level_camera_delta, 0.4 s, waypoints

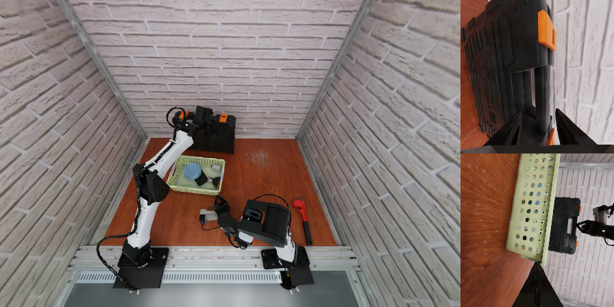R -59 727 296, -38 19 91, -13 -98 15, 0. L -152 520 641, -17 46 87, 7 -88 47, 49. Camera 800, 1 78 63, 100 -1 0

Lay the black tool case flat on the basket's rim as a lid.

L498493510505499500501
